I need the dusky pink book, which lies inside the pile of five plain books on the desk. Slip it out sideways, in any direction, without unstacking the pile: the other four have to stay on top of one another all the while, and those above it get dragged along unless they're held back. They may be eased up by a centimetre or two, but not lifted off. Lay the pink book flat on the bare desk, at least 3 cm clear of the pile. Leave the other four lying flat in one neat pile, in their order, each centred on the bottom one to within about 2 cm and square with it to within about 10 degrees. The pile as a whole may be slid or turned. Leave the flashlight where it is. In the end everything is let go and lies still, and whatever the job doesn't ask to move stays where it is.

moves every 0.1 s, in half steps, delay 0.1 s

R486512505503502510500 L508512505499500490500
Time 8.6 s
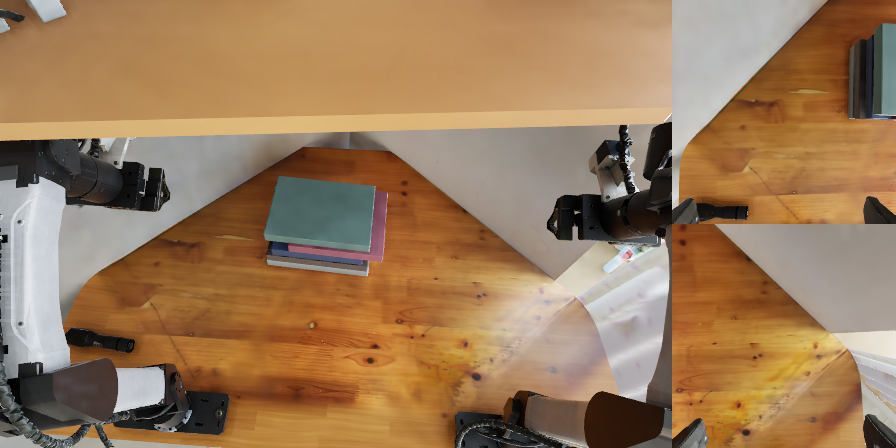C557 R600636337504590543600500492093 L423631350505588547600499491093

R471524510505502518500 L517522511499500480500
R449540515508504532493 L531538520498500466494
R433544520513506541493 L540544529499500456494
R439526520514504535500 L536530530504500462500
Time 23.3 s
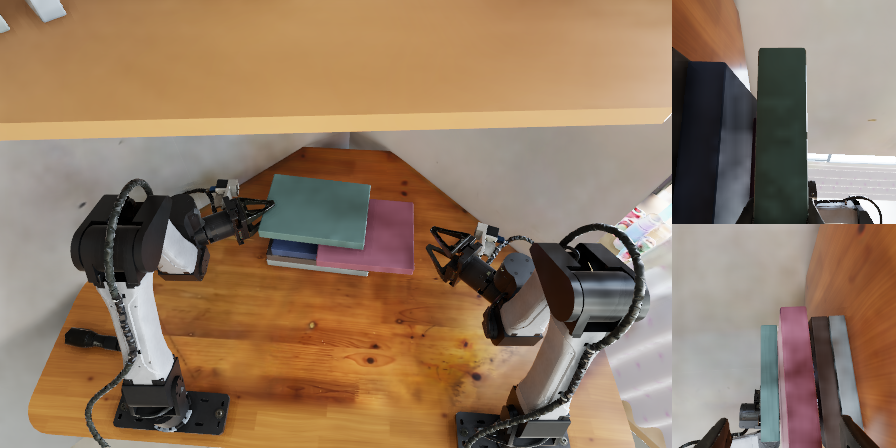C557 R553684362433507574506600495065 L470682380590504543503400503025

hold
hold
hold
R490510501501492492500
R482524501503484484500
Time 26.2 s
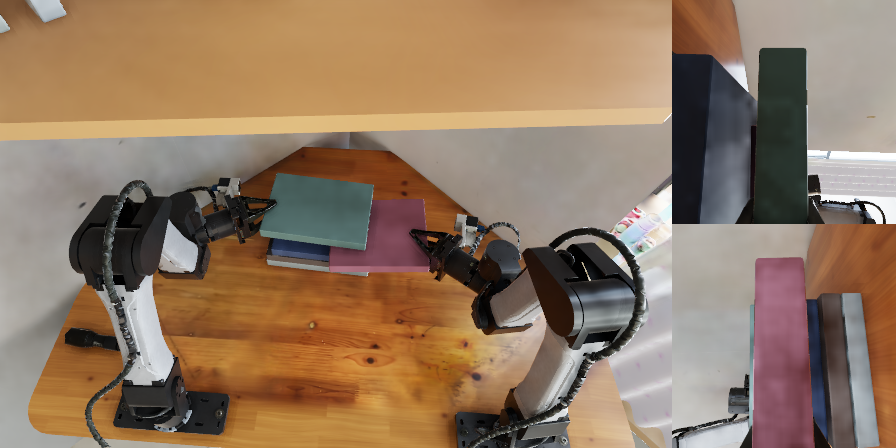C557 R545683361426511566511599496025 L471680379591504541503400503026

R591488486506512498490 L496498500
R591488488508512497490 L494496502
R591488488508512497490 L494494502504494500490
R587488482508510497490 L494498502504494498490
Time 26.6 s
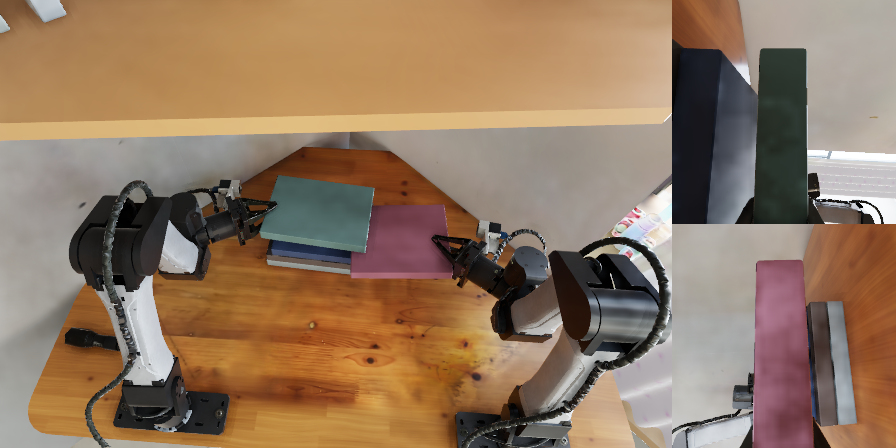C557 R557683358427511567511599495025 L471681379591505541503400505026

R587488476508508497490 L494504502504496498490
R587486476508506497490 L496508504506496498490
R581480479510502499490 L496512504506498498490
R544472475514490497490 L500500500512502497490
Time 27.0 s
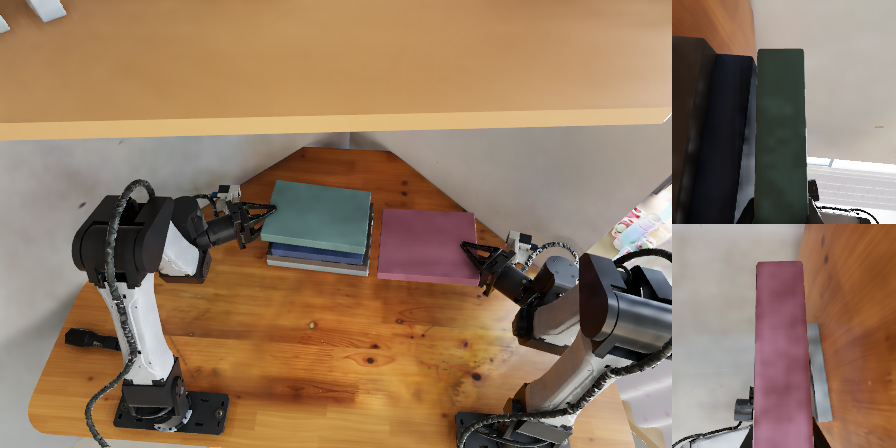C557 R574685356436515576511599490025 L470685379589507545504400508025

R520476473514482497490 L502502498512504497490
R500496474514478495490 L502506498510504497490
R497512478512480493490 L502510498508504497490
R495512484512482495490 L502510500504504498490
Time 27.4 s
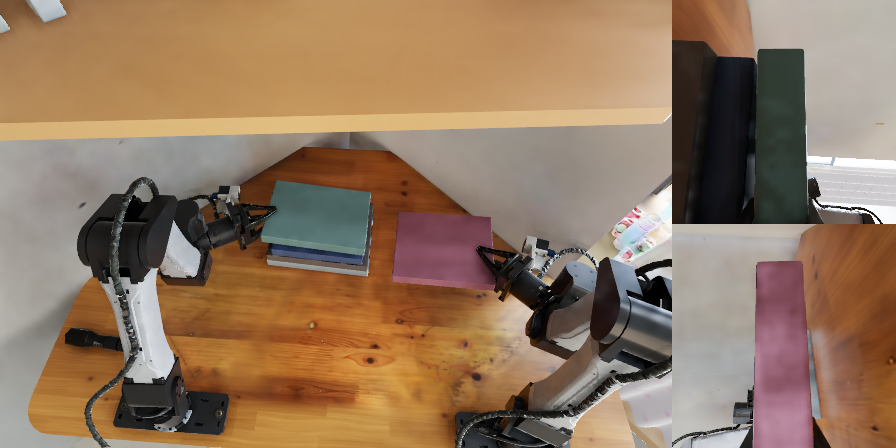C557 R578687354435515574515599493025 L470686379589505545504400504025

R495516488510486495490 L502510500
R493512490510486497490 L502510500
R493508490512486497490 L502510500
R495502492512486497490 L502510500
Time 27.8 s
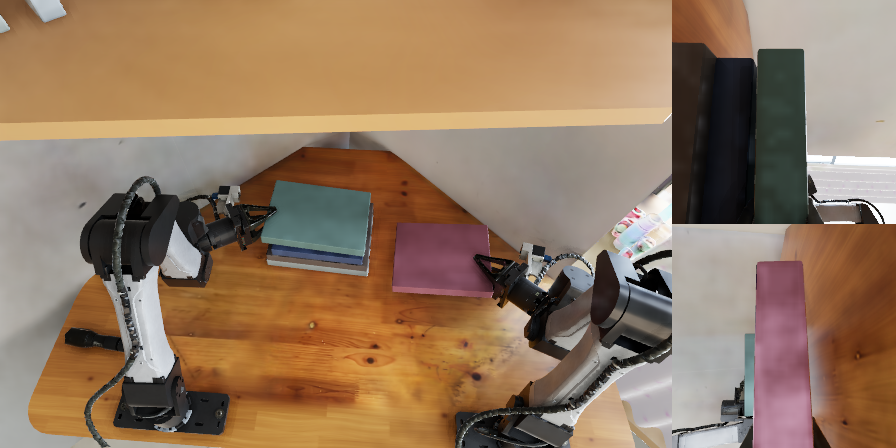C557 R578694352435519573517598490025 L470686379589504545504400502025

R496494494514486499490 L502510500
R496490496514488499490 L502510500
R496494496512488499490 L502510498
R496494494512488499490 L502508496
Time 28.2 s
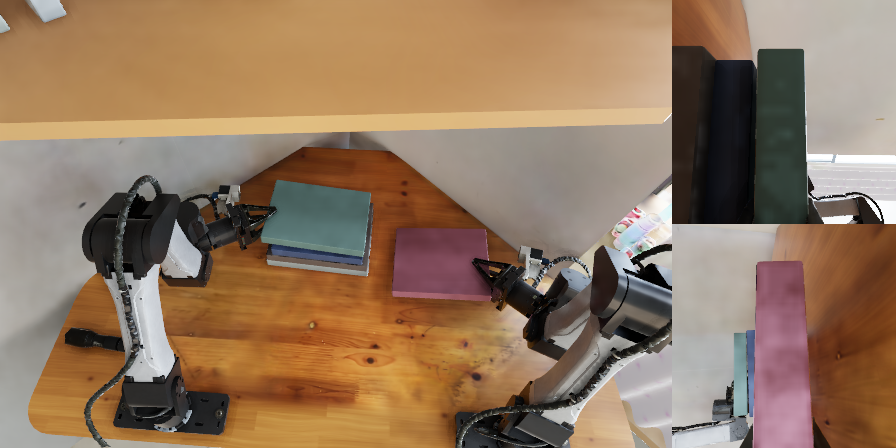C557 R578697352435521573520598490025 L470687379590503544503400501025

R496494496512488499490 L502508496
R496494496510488501490 L502508496
R496494494508490501490 L502506496
R496492494506492504490 L500506498
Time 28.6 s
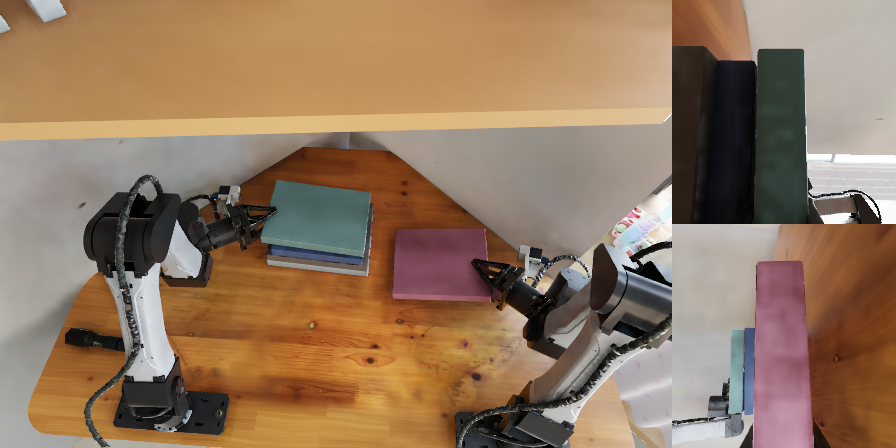C557 R578697353434519573522597494025 L470687379590503544503400501025

R493492492504492504490 L500506498
R495494492502492504490 L500506498
R495494492502492506490 L502506498
R495494492502492506490 L502506498
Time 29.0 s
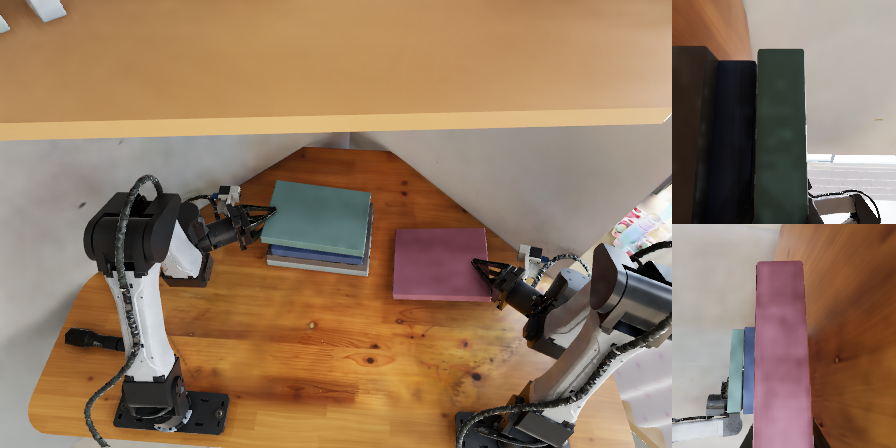C557 R578697353434519572523597495025 L470687379590503544503400501025

R494494494502492506490 L500506498
R492492495502494504490 L500506498
R492490497502494504490 L500506498
R494490498 L500506498
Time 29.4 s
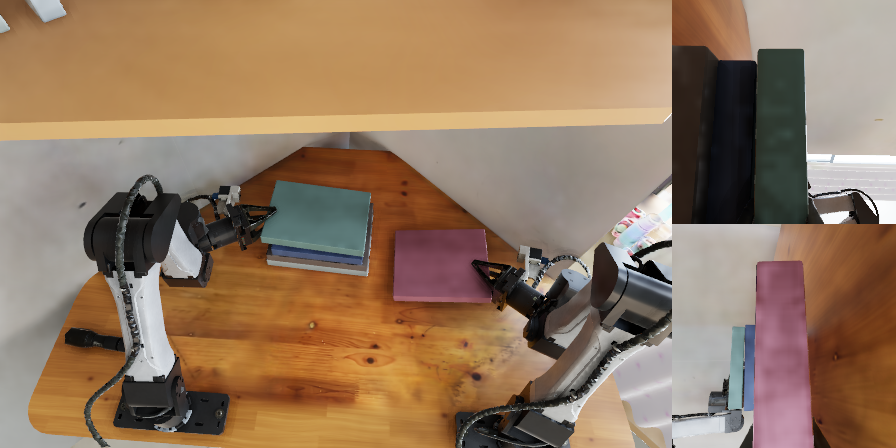C557 R578697352432518571522598496025 L470687379590503544503400501025

R496492498 L500504498
R498494500 L502504498
R500496502 L500504498
L500504498
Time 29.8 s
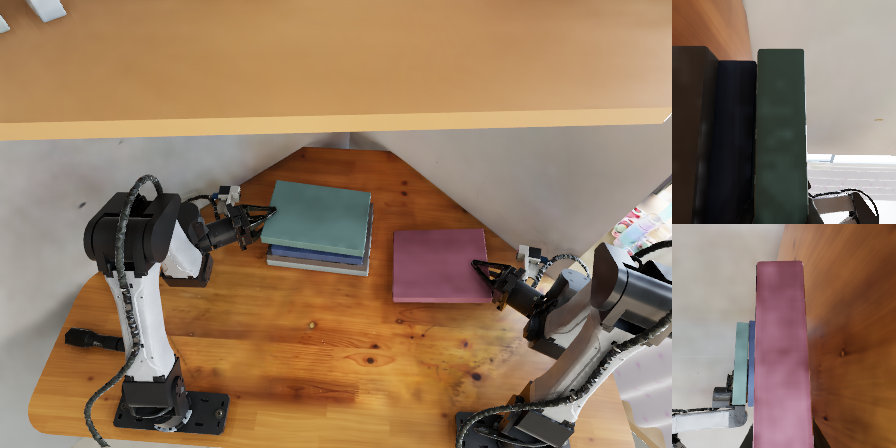C557 R577696352431517570520598497025 L470687379590503544503400501025

L500504498
L502504498
hold
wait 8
R502510500495502490514 L498492504502498500514
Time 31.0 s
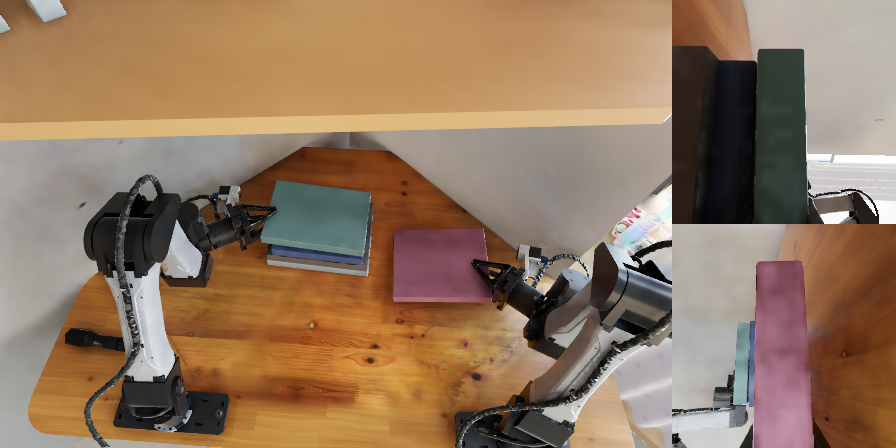C557 R578696352431517570520598497025 L470687379590503544503400502025

R504518500493502482506 L497482510506498500500
R506528500488506471518 L495474512510498497517
R510540497484510463511 L493476516508494497507
R515550491477514457517 L491478515506494498510
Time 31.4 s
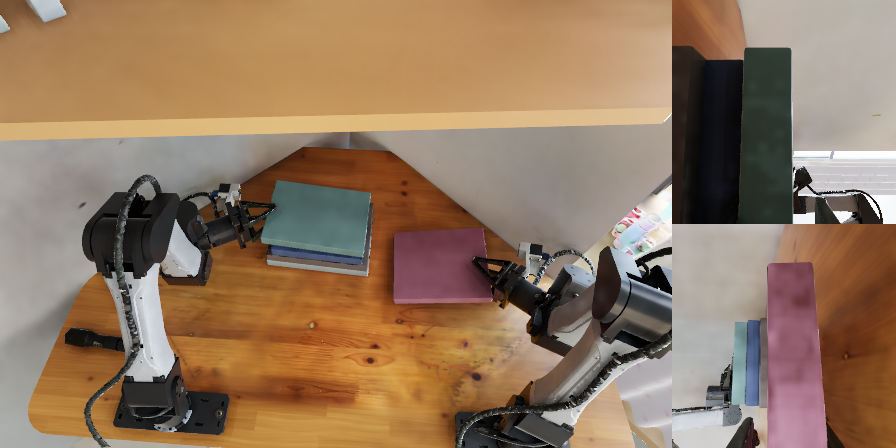C557 R578695352432522570528596496044 L470685379591502542502400499042

R521554487473514454510 L489482515506492500507
R533550476473514454507 L475484510506494502506
R542548465471514456500 L460486505506492506500
R547548451470512464500 L444484498507490512500
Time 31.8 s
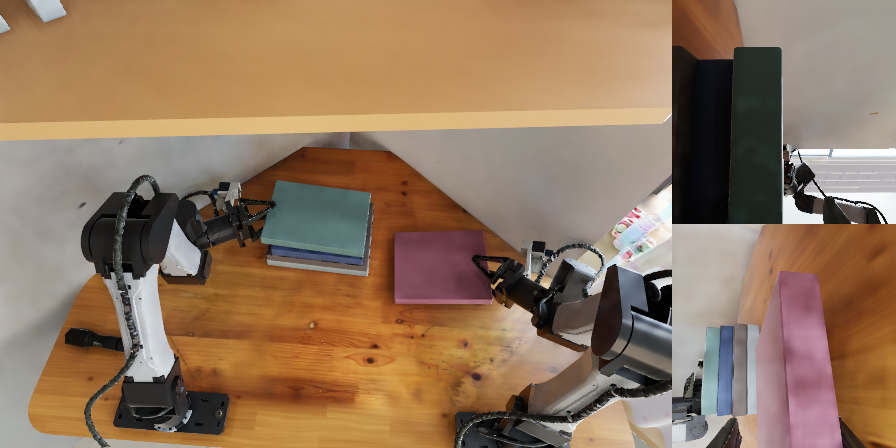C557 R580696352441538572545589490055 L469687379590504543503400504050

R550548441470512470500 L435468490515490519500
R548536437471510478505 L445426484532494526510
R542522435473508482500 L451404479538496534510
R530498436471506484509 L462400470534494536513
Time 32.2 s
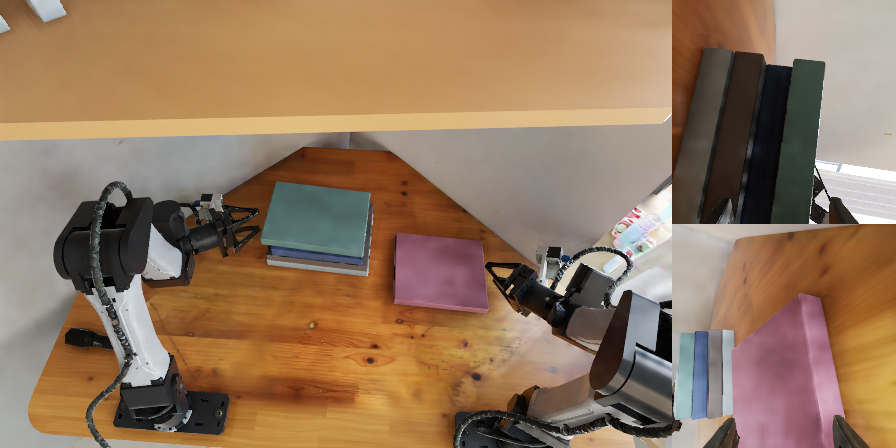C557 R589695347451547574554583484060 L459686376586515548512401510060

R518480435467506486506 L468406466527490538509
R502478442467504490509 L478426475522490533509
R495492448466504496507 L483446489518490527505
R489516451464506500500 L486462501517492521500
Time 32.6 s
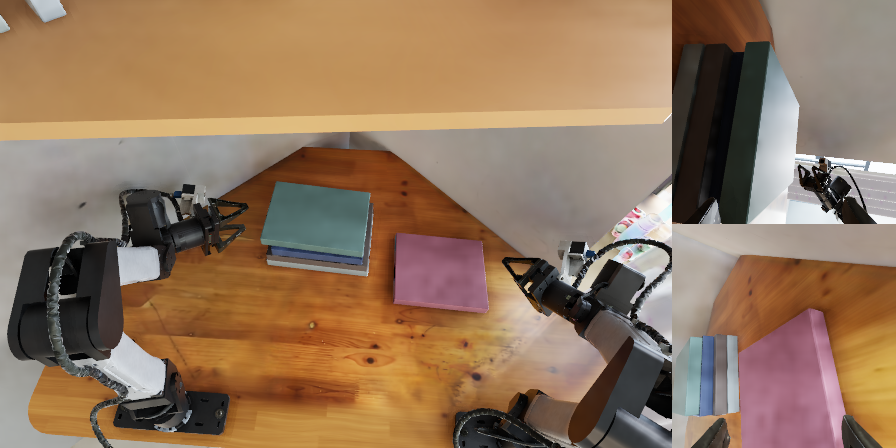C557 R592684344456550575560578483071 L456677369583526550525404508072

R489526455464506502500 L487458511519492517500
R493522460468506500500 L487442519527492514500
R498518468472506500500 L488430525533494514500
R500516470474506498500 L490426529537494514500
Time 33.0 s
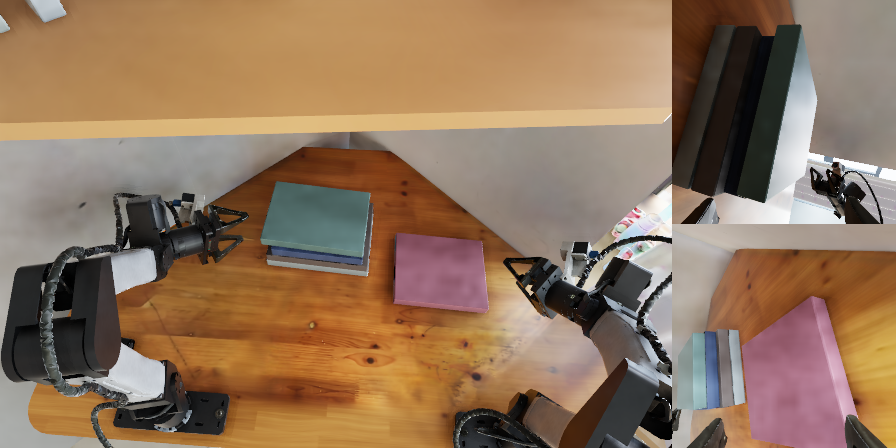C557 R592682341457554572559578477072 L455680365581533549529406516072

R498518470474506498500 L490424531537494512500
R498516470476506498500 L490420533539494512500
R498520472476504498500 L488420535539496512500
R498526474476504500500 L490422537541496509500
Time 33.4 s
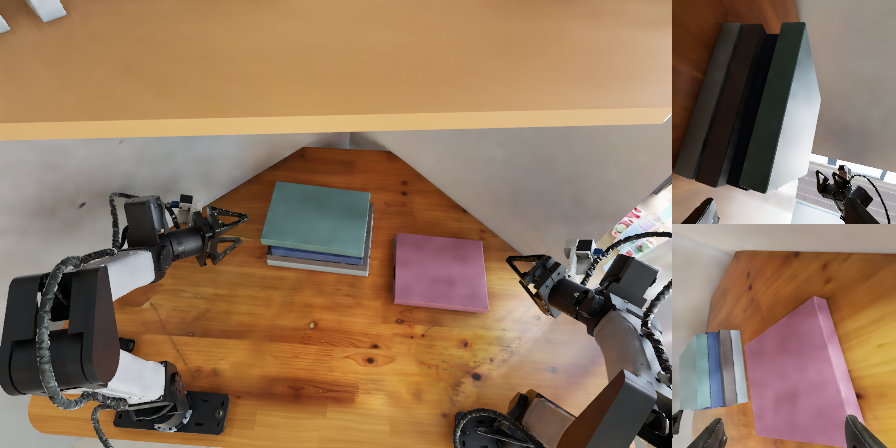C557 R592679341458555572559577476072 L455679364579536549531407518072

R498530476478504499500 L490424539541496509500
R498532476478504499500 L492426539541498509500
R498532476478504499500 L490426539541498507500
R498532476480504499500 L491424541541498507500
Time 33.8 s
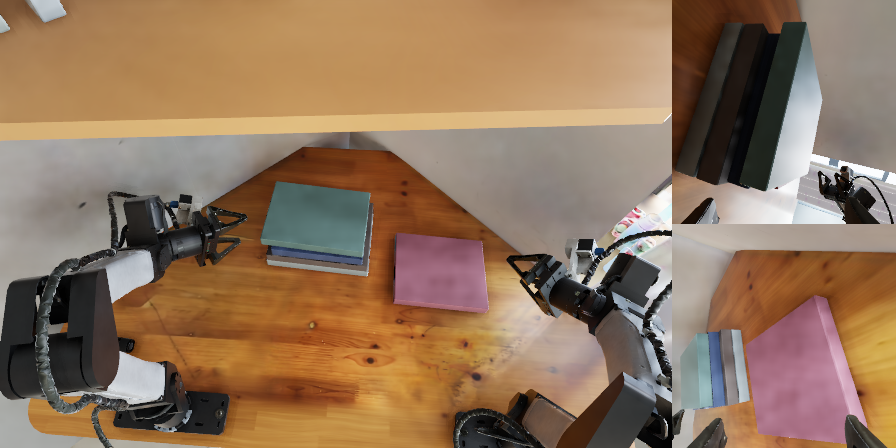C557 R592679340458556571559577474072 L455679364579536549532407518072

R499528480482502499500 L492430537539498508500
R497522484486500499500 L494446530532498506500
R497516488490500499500 L495466522524498504500
R498508494 L497480516518498503500
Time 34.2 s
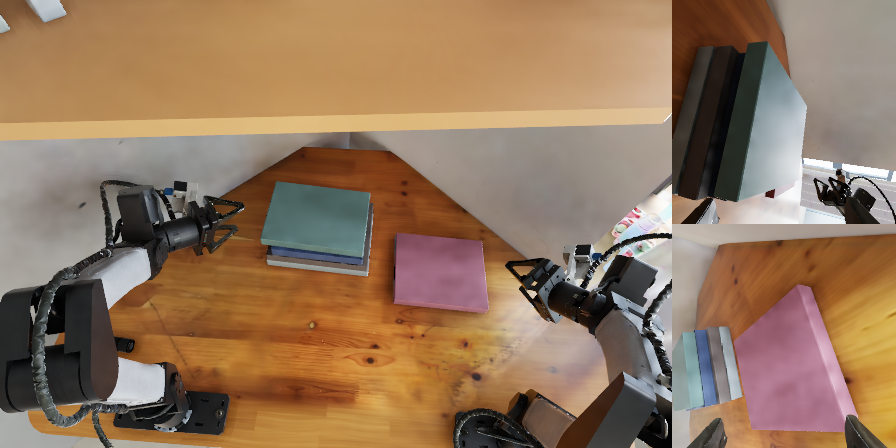C557 R591682338459562567558574467072 L454672367578532554534406507072

L499486512514500501500
L499490508508500501500
L500496502
hold
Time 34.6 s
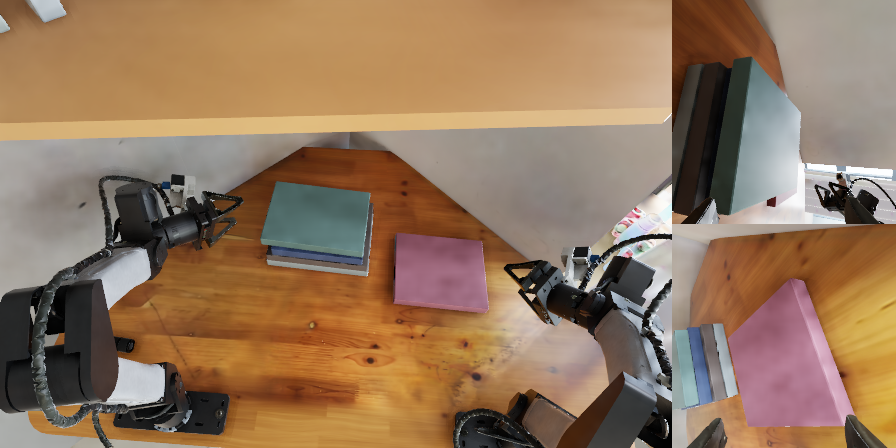C557 R591683337459563566559574466072 L454670369577530556535406502072

hold
hold
hold
hold
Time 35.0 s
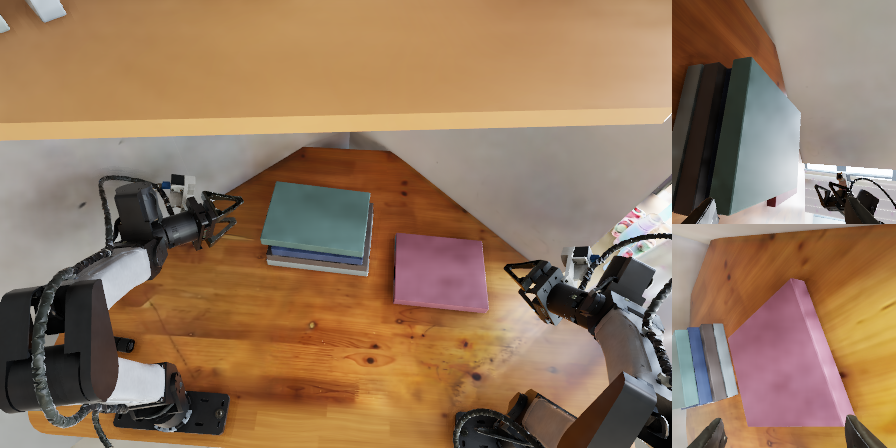C557 R591683337459563566559574466072 L454670369577530556535406502072

hold
hold
hold
hold
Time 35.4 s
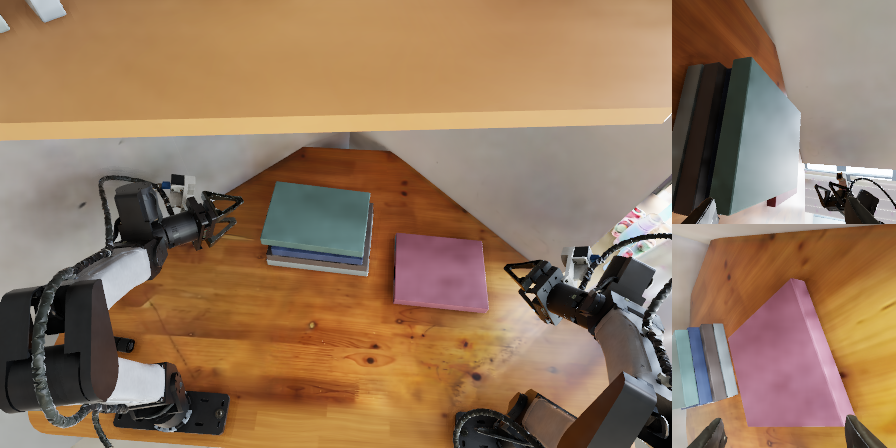C557 R591683337459563566559574466072 L454670369577530556535406502072

hold
hold
hold
